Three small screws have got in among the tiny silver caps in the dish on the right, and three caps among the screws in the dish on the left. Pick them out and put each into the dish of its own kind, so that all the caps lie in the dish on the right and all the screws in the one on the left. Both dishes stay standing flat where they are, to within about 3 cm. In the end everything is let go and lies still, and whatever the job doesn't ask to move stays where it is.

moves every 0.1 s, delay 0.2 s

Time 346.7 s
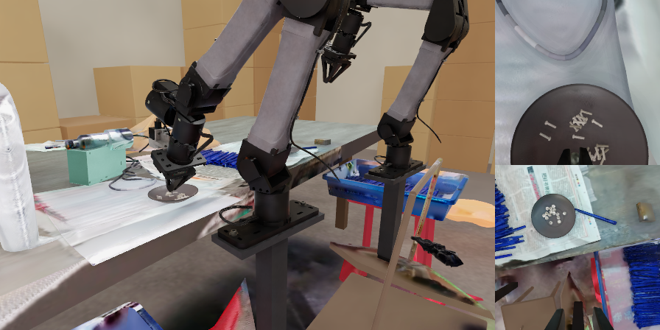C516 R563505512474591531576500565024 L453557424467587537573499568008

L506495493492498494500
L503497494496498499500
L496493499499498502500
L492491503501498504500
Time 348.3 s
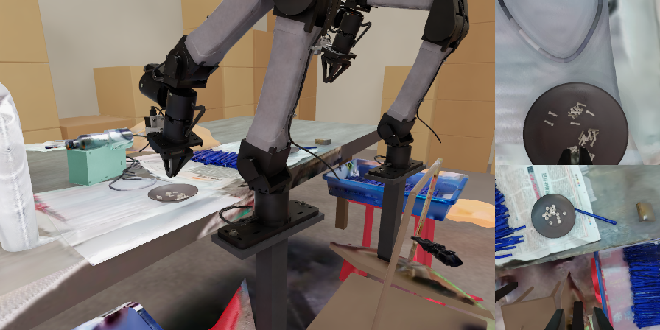C516 R563505512474591531576500565024 L454554423474592528572499569008

hold
L502502499
L502502499
L502502499
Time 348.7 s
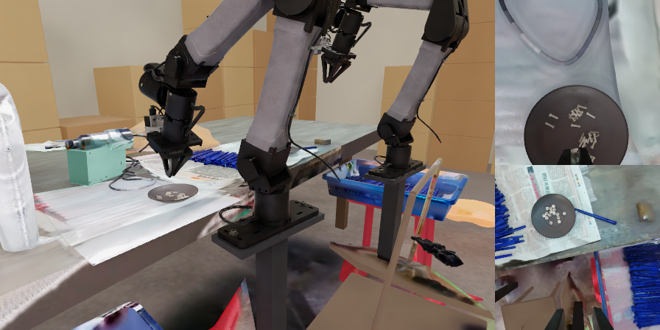C516 R563505512474591531576500565024 L454553423473592529572500569008

L502502499
L502502499
L509496508500502499508
L515489517500503499500
L527482533500507499500
L534476543500508499500
L539476552500511500500
L542480555500512500500
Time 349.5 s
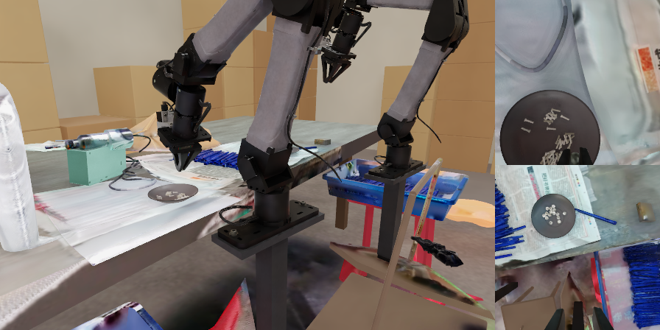C516 R563505512474591531576500565024 L462550433476591533579499561008

L543489555499513499500
L542496556498514499500
L541499558498516500500
L540498562500518501500
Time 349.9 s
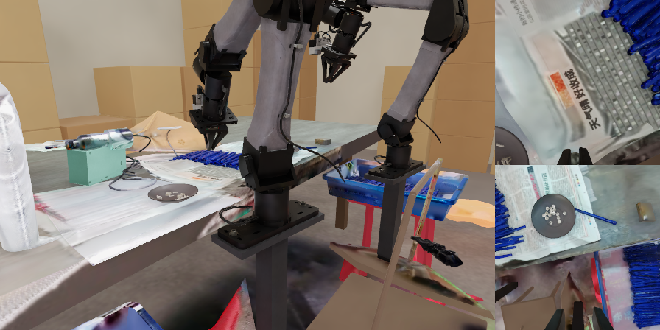C516 R563505512474591531576500565024 L478545453484590540591497542008

L540496567503520502500
L540496570504521503500
L542496572505522502500
L544497573505522502500
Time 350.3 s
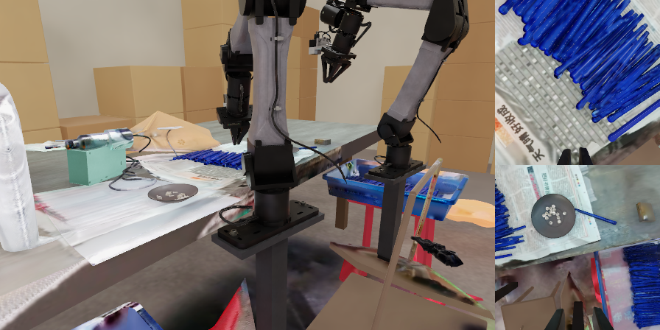C516 R563505512474591531576500565024 L494545472494590542598497521008

L546499573505522502500
L547501572504521501500
L549504571503519501500
L549506569502516500500
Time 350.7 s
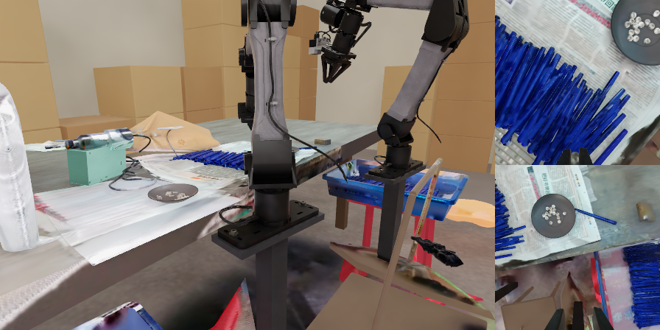C516 R563505512474591531576500565024 L508544495501588547600500500008

L548516563499511500500
L547526557496507500500
L533544537494503500500
L520558519493501500500
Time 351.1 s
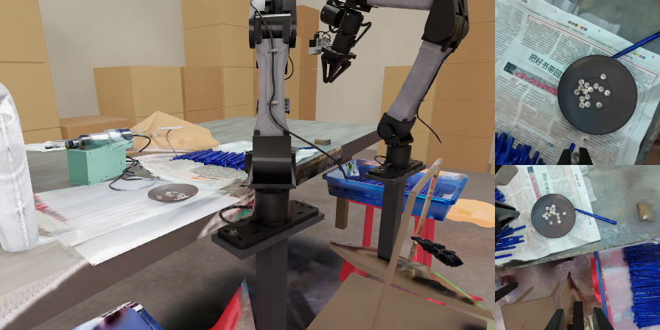C516 R563505512474591531576500565024 L525544520507584553599500486008

L505557502492499500500
L499547503496498500500
L497535503
L497529503
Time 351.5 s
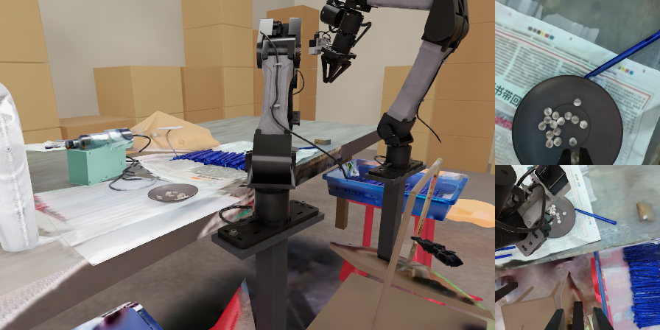C516 R563505512474591531576500565024 L531556524509587548599499483008

L498525503
L497523502
L497523501497499501500
L497523499496499501500
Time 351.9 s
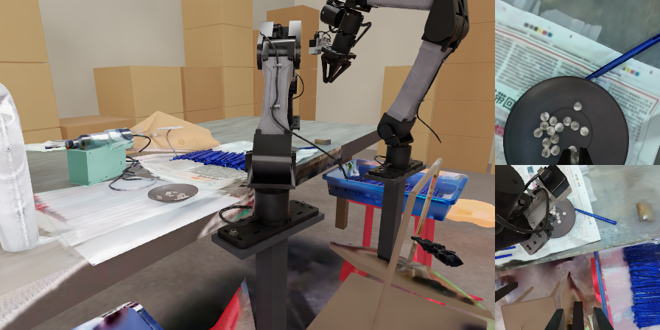C516 R563505512474591531576500565024 L531558525509586550599499483008

L497523499496499501500
L497522499496499501500
L497518499497499501500
L497508501
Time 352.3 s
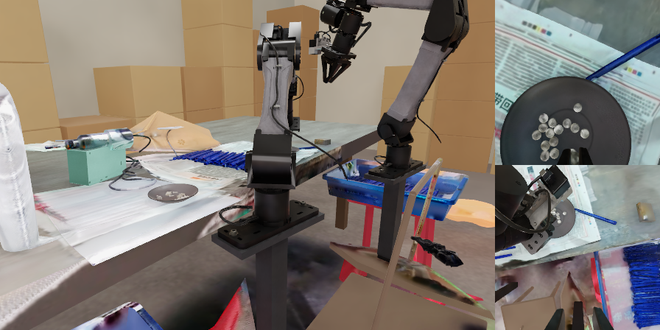C516 R563505512474591531576500565024 L531562524509587548599499484008

L498500502
L498497503
L498496503
L498497502
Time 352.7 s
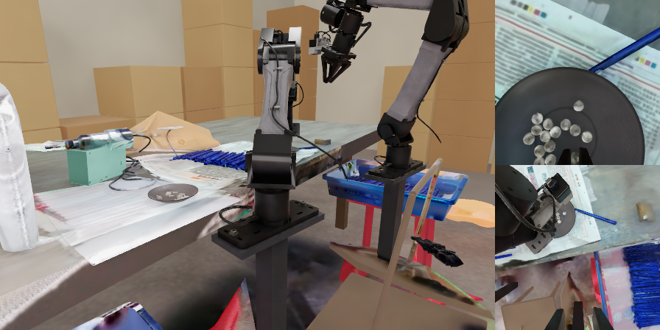C516 R563505512474591531576500565024 L531565524508588547599499484008

L499497502
L499497502
L499497502
L499497502
L499497502
L500497502
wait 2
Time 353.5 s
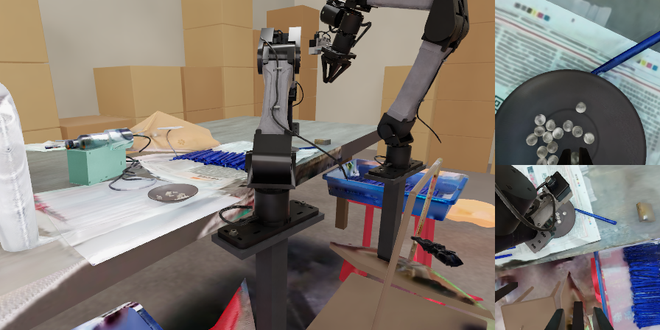C516 R563505512474591531576500565024 L531564524508588547599499484008

hold
hold
hold
L500501499500500500518
L500501499500500500518
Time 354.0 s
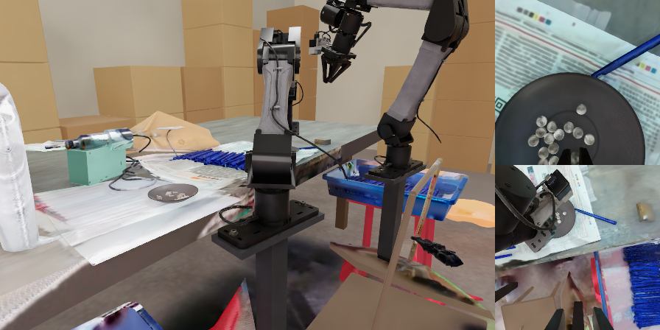C516 R563505512474591531576500565024 L531564525508588548599499484008

L500501499500500500510
hold
hold
hold
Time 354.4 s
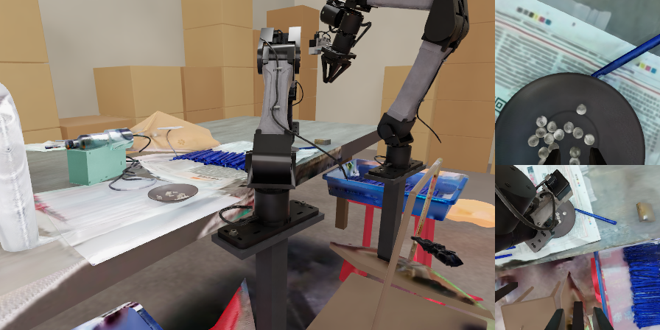C516 R563505512474591531576500565024 L531563525508587548599499484025

L500497499
L500494500501500500500
L500486501502500500500
L500479502504500499500
L500469503506500499500
L501460504508500499500
L500450499508500499500
L499444493507500499500
L497436476505500499500
L494433460
L492438447
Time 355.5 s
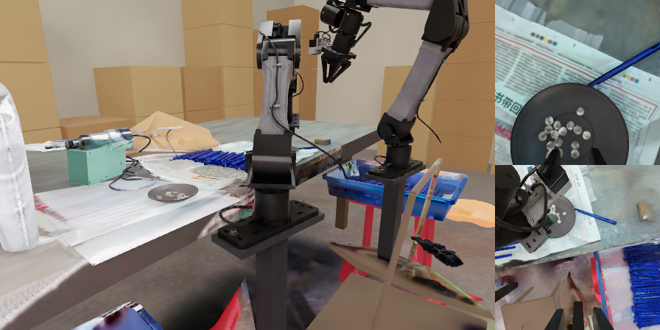C516 R563505512474591531576500565024 L531552525509584554599499484025

L492443444
L493457449
L494471455496500500500
L496486468495500500500
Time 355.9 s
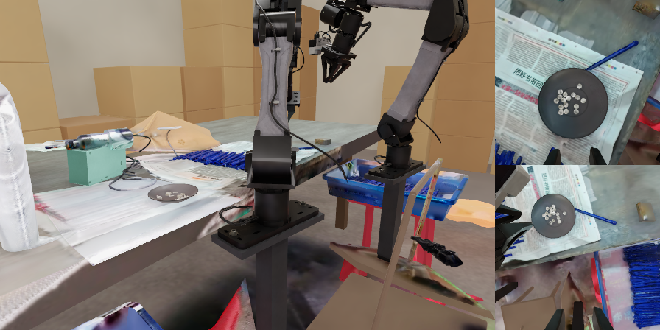C516 R563505512474591531576500565024 L529533512509581557599500485025

L498496477495500501500
L499499483496501500500
L499498485497501500500
L499497486
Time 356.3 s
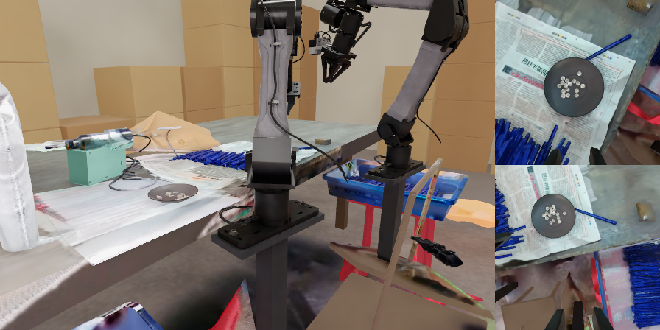C516 R563505512474591531576500565024 L528530508509582556599500485025

L499495487
L500493489
L500494493
L501497497
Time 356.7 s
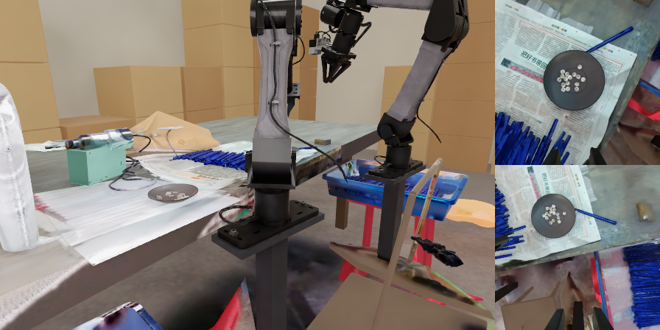C516 R563505512474591531576500565024 L527530505509583554599500485025

L501502498
L501503499
L501503500
hold
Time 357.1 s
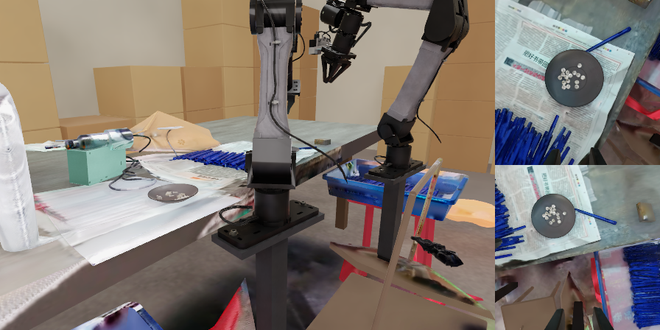C516 R563505512474591531576500565024 L527529504509583554599500485025

hold
hold
hold
hold
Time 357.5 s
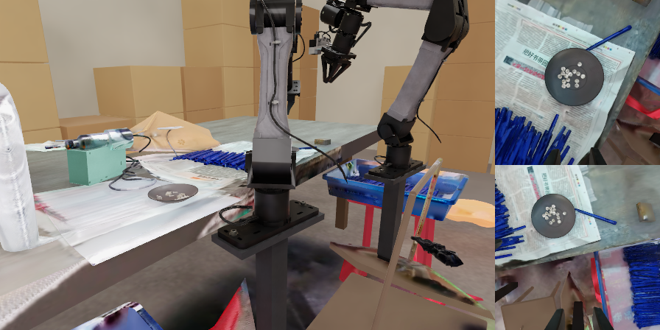C516 R563505512474591531576500565024 L527529504509584554599500485025

hold
hold
hold
hold
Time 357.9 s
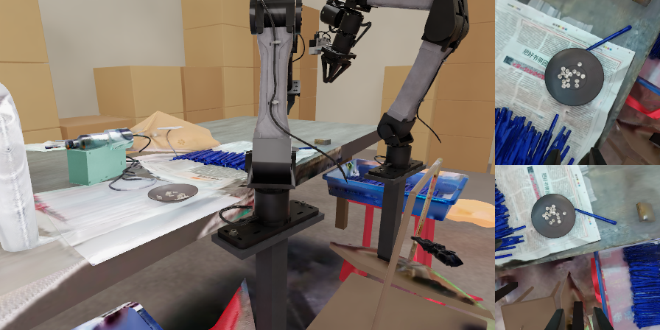C516 R563505512474591531576500565024 L527529504509584554599500485025

hold
hold
hold
hold
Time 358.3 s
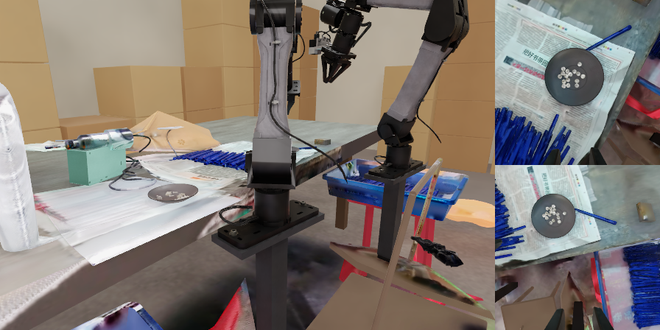C516 R563505512474591531576500565024 L527529504509584554599500485025

done
